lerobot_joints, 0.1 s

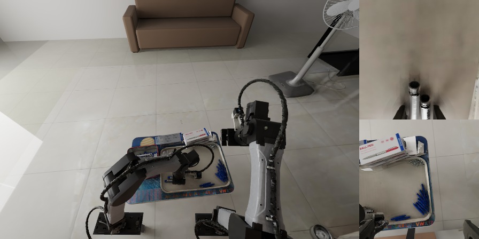R joints -13 77 98 -83 -6 -12, 275 -274 312, 48 0 -88, 1 -100 0, 93. L joints -54 112 71 -51 0 37, 199 -45 16, -1 1 -100, -100 3 1, 30. Camera -53 -47 824, 64 0 -76, 1 -100 1
{"right_j1.pos": -12.5, "right_j2.pos": 76.7, "right_j3.pos": 97.7, "right_j4.pos": -83.3, "right_j5.pos": -5.8, "right_j6.pos": -11.7, "right_grip.pos": 100, "left_j1.pos": -54.5, "left_j2.pos": 111.6, "left_j3.pos": 71.3, "left_j4.pos": -50.7, "left_j5.pos": -0.3, "left_j6.pos": 37.3, "left_grip.pos": 32}

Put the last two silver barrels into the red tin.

{"right_j1.pos": -12.5, "right_j2.pos": 76.7, "right_j3.pos": 97.7, "right_j4.pos": -83.3, "right_j5.pos": -5.8, "right_j6.pos": -11.7, "right_grip.pos": 100, "left_j1.pos": -54.4, "left_j2.pos": 112.1, "left_j3.pos": 70.9, "left_j4.pos": -49.7, "left_j5.pos": -0.4, "left_j6.pos": 37.4, "left_grip.pos": 26}
